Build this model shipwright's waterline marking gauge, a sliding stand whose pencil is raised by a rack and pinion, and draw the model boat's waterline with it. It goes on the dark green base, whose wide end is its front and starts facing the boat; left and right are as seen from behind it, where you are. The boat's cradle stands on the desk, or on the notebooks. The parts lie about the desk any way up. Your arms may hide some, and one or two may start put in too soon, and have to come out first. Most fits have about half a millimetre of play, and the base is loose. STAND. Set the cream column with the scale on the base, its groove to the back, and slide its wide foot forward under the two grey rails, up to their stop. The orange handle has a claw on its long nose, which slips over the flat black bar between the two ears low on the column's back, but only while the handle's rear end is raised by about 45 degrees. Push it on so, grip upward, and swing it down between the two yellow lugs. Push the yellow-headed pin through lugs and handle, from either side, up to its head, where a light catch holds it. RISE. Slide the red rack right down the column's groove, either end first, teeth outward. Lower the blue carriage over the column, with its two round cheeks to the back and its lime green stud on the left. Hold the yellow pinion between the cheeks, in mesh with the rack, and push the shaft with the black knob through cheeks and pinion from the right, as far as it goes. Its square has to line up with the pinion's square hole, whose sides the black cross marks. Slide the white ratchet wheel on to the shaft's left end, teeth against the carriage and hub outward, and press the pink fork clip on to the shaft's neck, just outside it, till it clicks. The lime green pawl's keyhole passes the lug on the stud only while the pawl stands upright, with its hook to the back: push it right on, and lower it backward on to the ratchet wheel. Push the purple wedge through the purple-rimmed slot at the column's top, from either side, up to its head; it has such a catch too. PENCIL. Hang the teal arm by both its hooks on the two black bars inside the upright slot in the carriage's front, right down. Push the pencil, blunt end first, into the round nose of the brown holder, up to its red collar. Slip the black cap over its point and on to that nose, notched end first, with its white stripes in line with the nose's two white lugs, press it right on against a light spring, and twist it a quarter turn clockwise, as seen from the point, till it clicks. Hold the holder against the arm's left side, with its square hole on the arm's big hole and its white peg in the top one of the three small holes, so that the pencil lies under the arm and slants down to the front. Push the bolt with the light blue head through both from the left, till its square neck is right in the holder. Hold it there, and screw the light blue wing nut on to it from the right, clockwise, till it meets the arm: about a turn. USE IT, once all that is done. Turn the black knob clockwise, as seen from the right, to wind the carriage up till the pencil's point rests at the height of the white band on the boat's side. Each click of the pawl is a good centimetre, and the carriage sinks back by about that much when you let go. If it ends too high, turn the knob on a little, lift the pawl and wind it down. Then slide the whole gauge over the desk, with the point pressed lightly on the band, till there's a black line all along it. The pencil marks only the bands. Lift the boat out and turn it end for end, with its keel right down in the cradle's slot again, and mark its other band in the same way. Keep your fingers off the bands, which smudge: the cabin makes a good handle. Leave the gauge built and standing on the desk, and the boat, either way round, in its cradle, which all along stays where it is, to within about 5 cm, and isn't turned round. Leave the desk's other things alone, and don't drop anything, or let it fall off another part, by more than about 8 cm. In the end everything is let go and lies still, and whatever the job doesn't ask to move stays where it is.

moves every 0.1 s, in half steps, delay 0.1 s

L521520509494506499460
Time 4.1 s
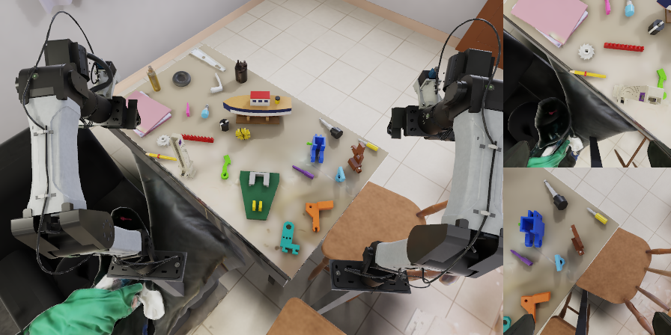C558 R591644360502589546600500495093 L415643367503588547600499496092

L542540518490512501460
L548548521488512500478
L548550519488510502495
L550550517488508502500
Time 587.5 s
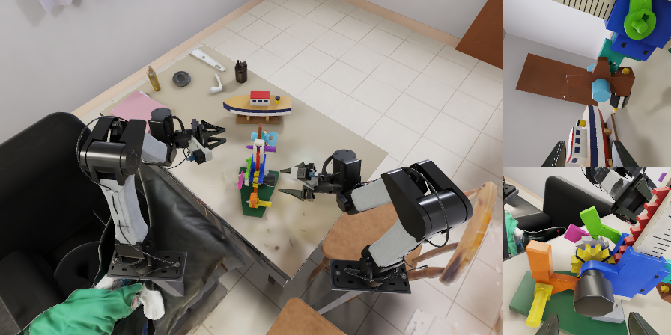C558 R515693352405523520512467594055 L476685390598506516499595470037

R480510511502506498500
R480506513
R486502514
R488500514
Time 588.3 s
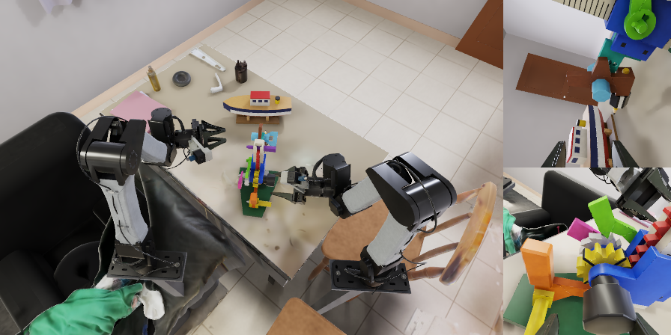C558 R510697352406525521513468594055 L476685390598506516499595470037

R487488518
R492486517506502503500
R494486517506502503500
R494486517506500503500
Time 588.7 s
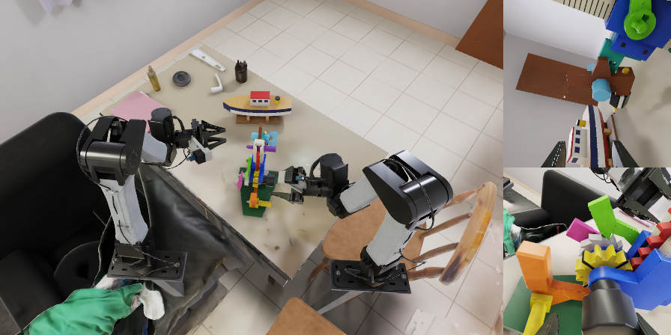C558 R509697353406525522513468594055 L476685390598506516499595470037

R496488512
R499494508
R500498502
hold
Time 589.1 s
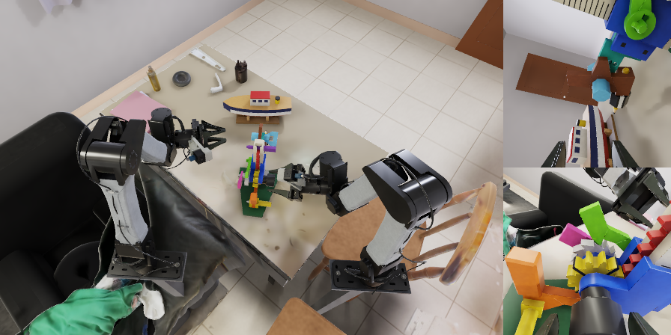C558 R509696355405524522513467593055 L476685390598506516499595470037

R500498502502500500460
R502498500500500500460
R502498500500500500465
R500500500500500500465
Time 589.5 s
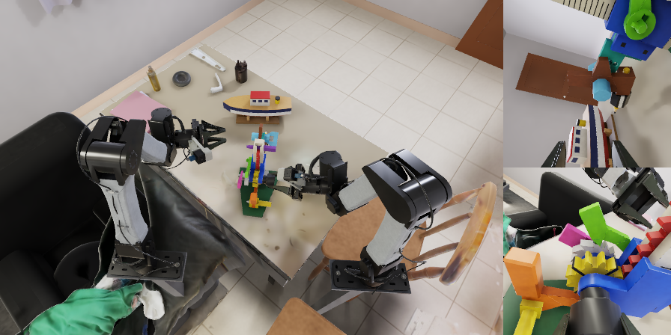C558 R509696355405524522514466593036 L476685390598506516499595470037

R500500500500500500465
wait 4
R500500500484500502490
R502502500469500504490
R500498500457500506490
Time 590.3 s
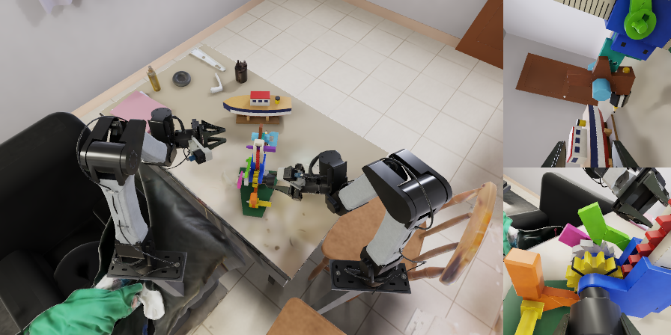C558 R508696355405524520513471595036 L476685390598506516499595470037

R502496498451502507490
R500492498447502507490
R503490496444502508490
R501490494442502508490
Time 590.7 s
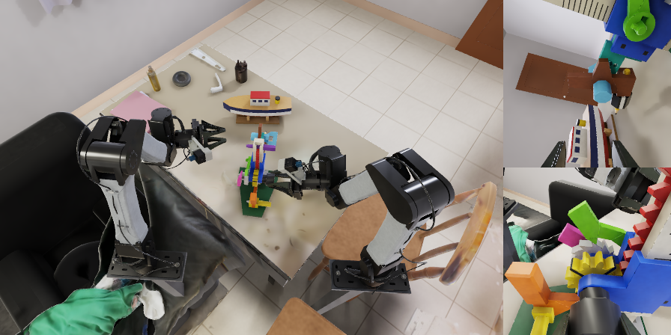C558 R508695355404525514513494599036 L476685390598506516499595470037

R503488494440502508490
R501488494436502509490
R501488494434502509490
R501488492434502509490
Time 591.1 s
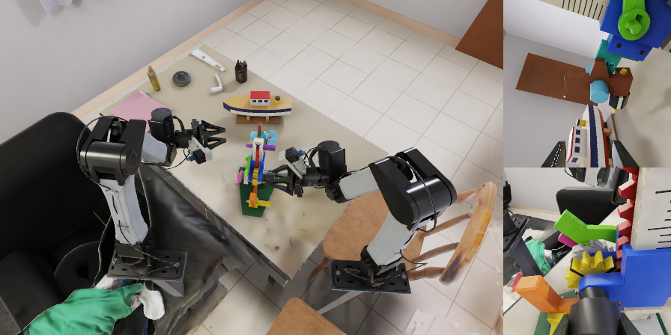C558 R508693355403525508513519597036 L476685390598506516499595470037

R503488492434502509490
R503488492432502509490
R503488494432500509490
R503488494432500511490
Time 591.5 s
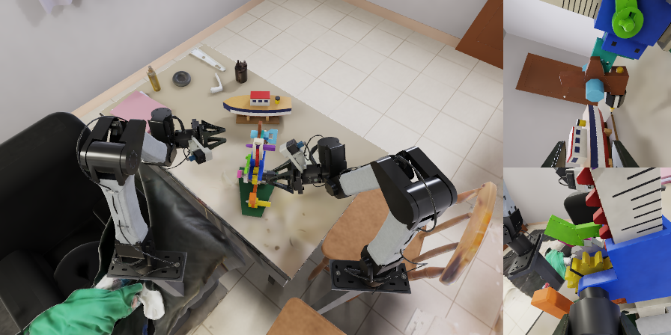C558 R508691355403523503513545589036 L476685390598506516499595470037

R503488494434500511490
R503488494434500509490
R503488494432498509490
R503490494449498507490
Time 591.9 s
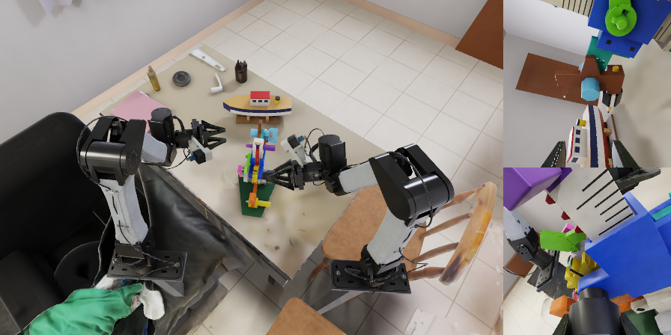C558 R508690355402518497510567574036 L476685390598506516499595470037

R503494494463498505490
R503498494477498503490
R503498494484498502490
R503500494486498500490
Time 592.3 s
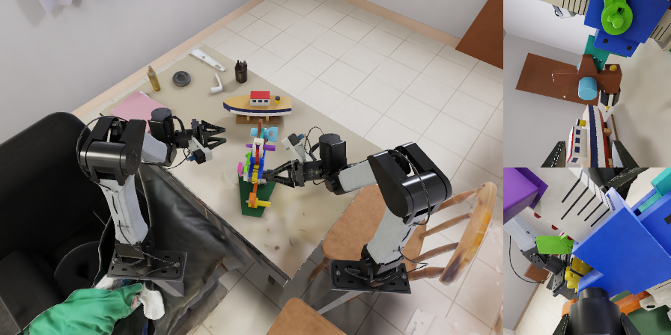C558 R508689355401516496510574566036 L476685390598506516499595470037

R503500496488498500490
R503500496490498501490
R503500494492498501490
R503500496
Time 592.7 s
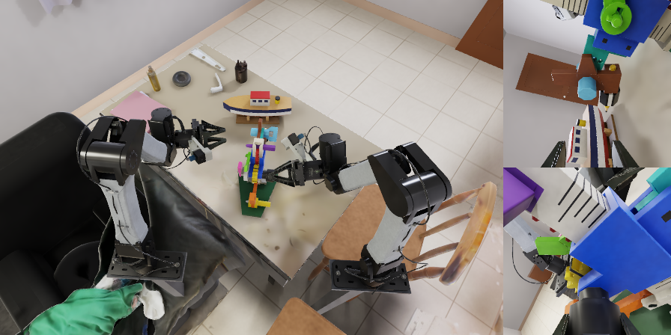C558 R508689355401516495509577563036 L476685390598506516499595470037

R503502496
R503502496
R503502496
R501502496
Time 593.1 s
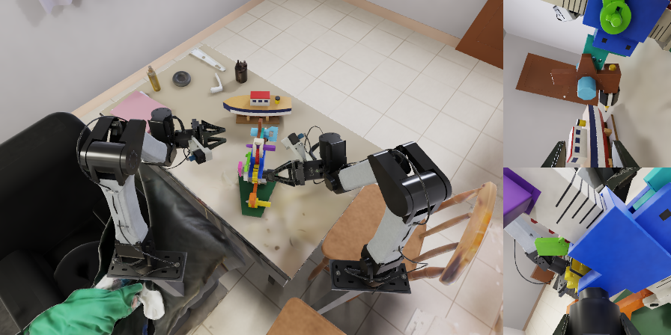C558 R509689355401516494509578562036 L476685390598506516499595470037

R501502496
R501502496
R501502496500500500514
R501502496500500500507
R501502496500500500506
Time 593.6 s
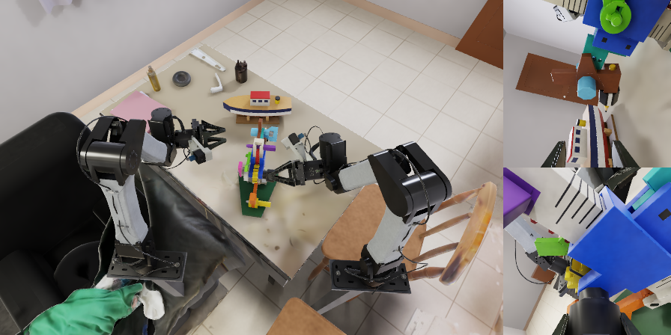C558 R509689355401515494509579560045 L476685390598506516499595470037

hold
R498500498506500499500
R498500498506500499500
R498500500506500501500
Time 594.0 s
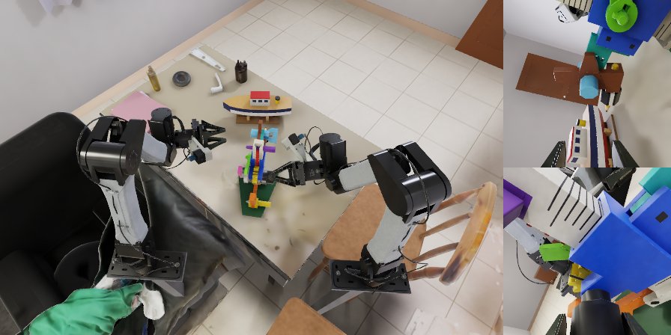C558 R509689355401515494509580560043 L476685390598506516499595470037

hold
hold
hold
hold
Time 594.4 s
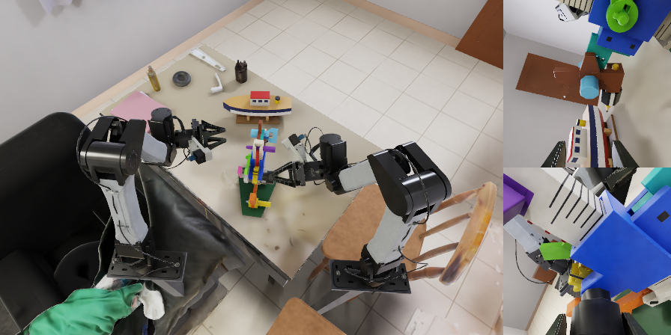C558 R509689355401515494509579561043 L476685390598506516499595470037

hold
hold
hold
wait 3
R500500500500500500512 L483506524490492501533
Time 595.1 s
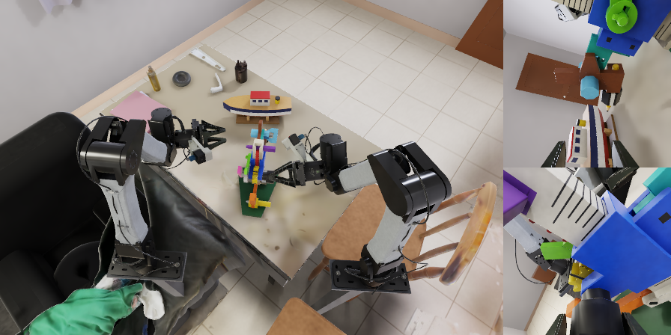C558 R509689355401515495509578561043 L476685390598506516499595470037

R500500500500500500512 L467510550480484501533
R500500500500500498506 L469506550484484500515
L465504562484482500500
L460514567474480498500
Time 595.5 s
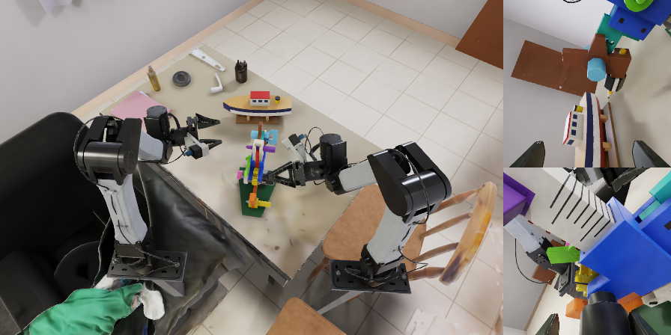C558 R509689354401516494509579561055 L471686395597509523501592462069

R499496504 L468516558478482499500
R522494505 L461520561476480499500
R544492506500504498500 L457526565470480498500
R539482507506504501500 L462522557476482497500
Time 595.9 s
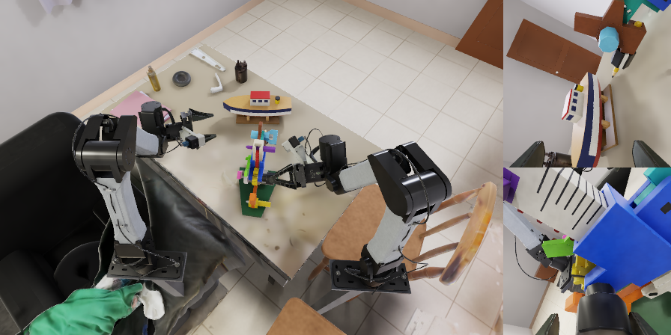C558 R512692353402518493511583555055 L464688403594512532505587451069

R530474502512506498500 L458522559478480497500
R522478489507510491500 L451524560472480496500
R517484494507510493500 L460522553476484497500
R508494487504518484500 L452522554476482497500
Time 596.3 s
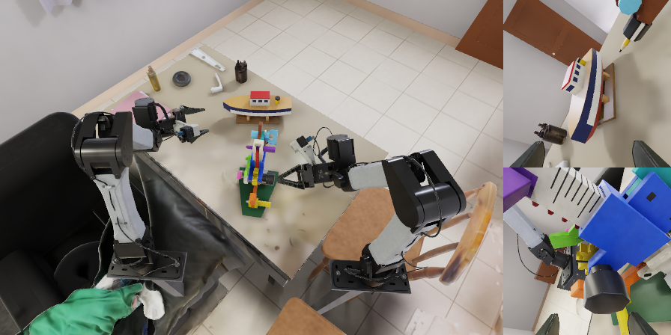C558 R515687352402519496514581558055 L456690411590515540512581442069

R499512476493526475500 L448524555475480494500
R501512480491524477500 L457522547480482495500
R495512481487528474500 L476518531486490496500
R495520477482534469500 L496516518490496499500
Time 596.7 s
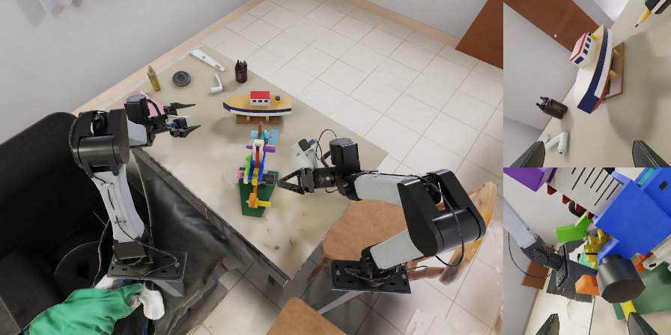C558 R515687348404529504527580554055 L450691416587518547519575437069

R494520469481540465489 L500514516492500499500
R498518473483546461489 L500512514
R501520478481548461494 L500510514
R502522482483552461500 L501510508
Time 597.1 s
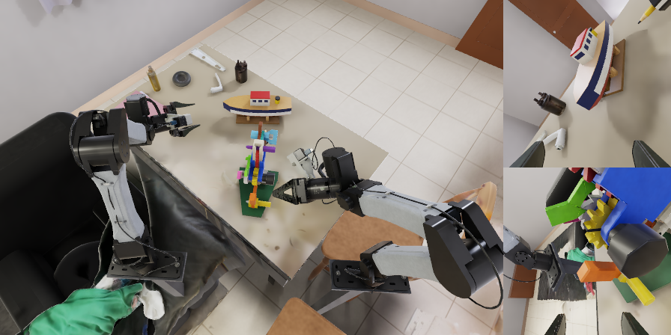C558 R512688338412546512547577543044 L449692417586519547519574435069

R506522487483554461500 L501508504
R506518489485556462500 L502502502
R505508495489556462500
R500492502494556467500
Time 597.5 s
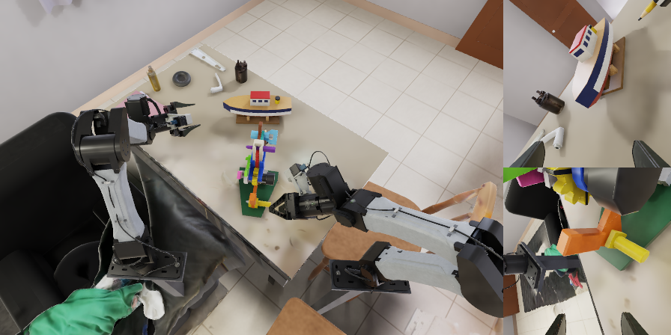C558 R512694328429568518570567524044 L449693418587519546519573435069

R497484508500556470500
R494486511506556471500
R489490523518554470500
R487492533528550472500
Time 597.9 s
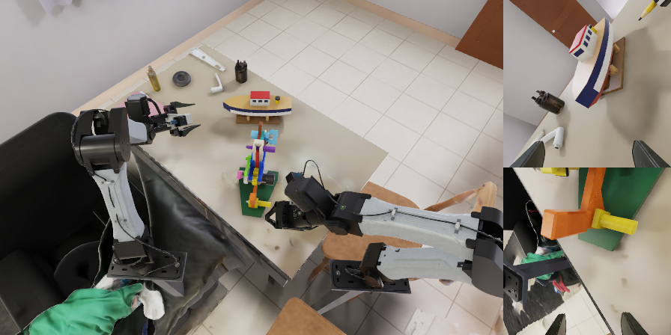C558 R510695324447580527585552510044 L449693418587519546519573434069

R484490540538546473500
R482488544544544474500
R480486544548540474500
R480484544550538475500
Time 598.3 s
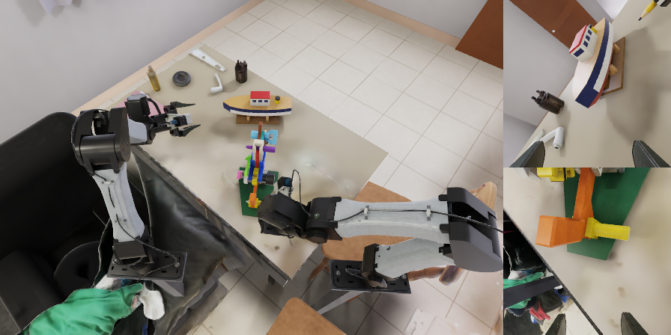C558 R506697325467583545594535505044 L449693418587519546519573434069

R480482542552536477500
R476480539554534477500
R477478537553534479500
R473476537553532479500
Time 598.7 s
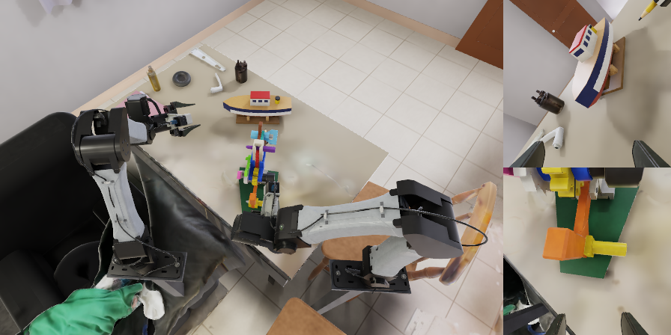C558 R502699327489576563599515499044 L449693418587519546519573434069

R469474534553528483500
R467474532552524489500
R474474527543518496500
R480476528536514501500
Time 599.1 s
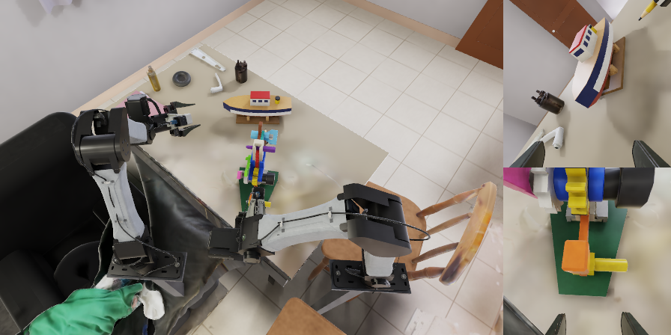C558 R499699330507564577600501490044 L449693418587519546519573434069

R484478526530510502500
R484484526526508500500
R488488527525508497500
R488490527525506497500
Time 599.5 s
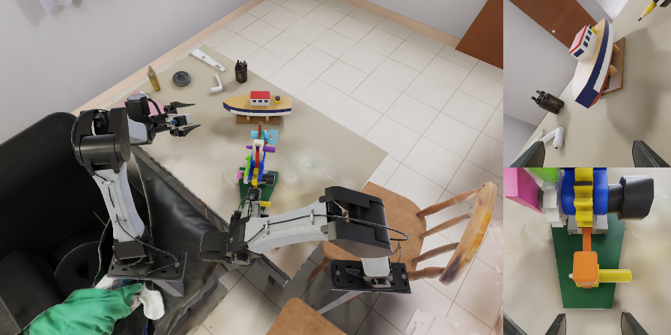C558 R497699332511558581599500487044 L449693418587519546519573434069

R491488521520504501500
R494484517518504502500
R494482515516502502500
R494484515516502502500
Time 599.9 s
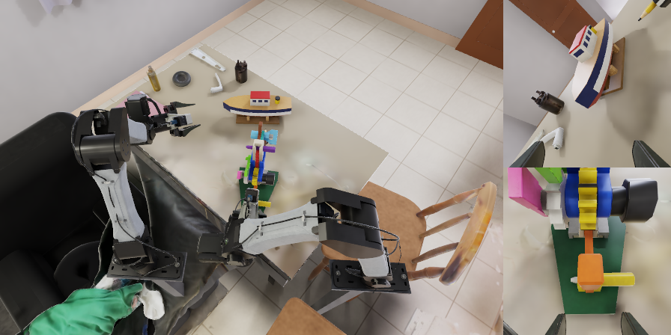C558 R497699333512556582599500486044 L449693418587519546519573434069

R494486515514502502500
R494486513514502502500
R496488512512502502500
R499492510508502501500
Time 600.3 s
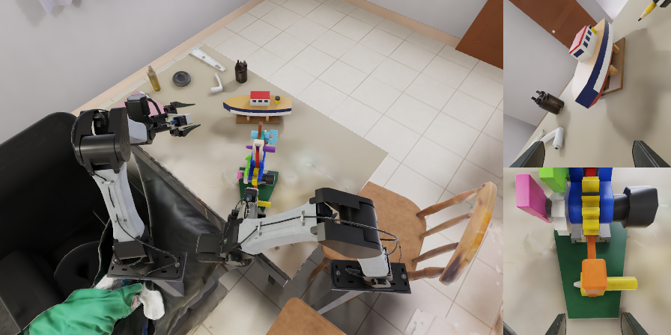C558 R496698334512552584599501485044 L449693418587519546519573434069

R499496506
R501498504
hold
hold
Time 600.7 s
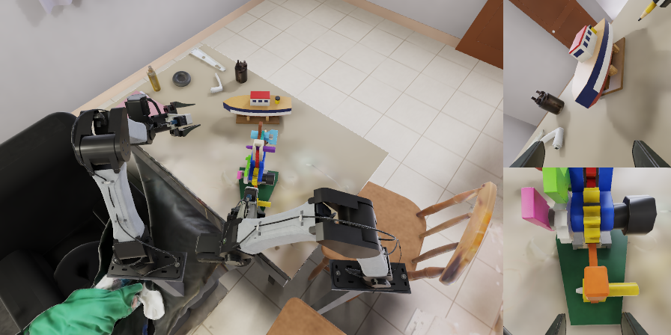C558 R496697335512550586599502485044 L449693418587519546519573434069

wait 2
R502512512500498498500
R505520525
R511520524501498492500
R519520523502496486500
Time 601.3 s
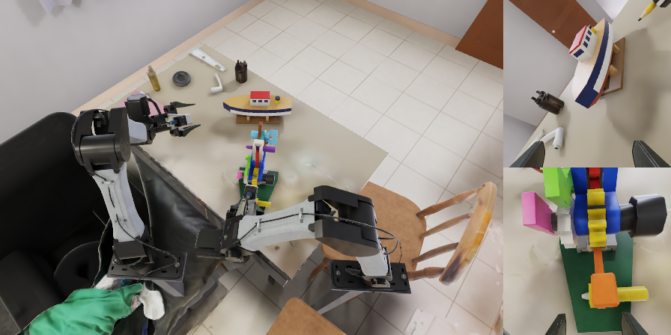C558 R495698338512550586598505483044 L449693418587519546519573434069

R514520518502494488500
R518522519500494488500
R516516512500496488500
R517514510500496488500
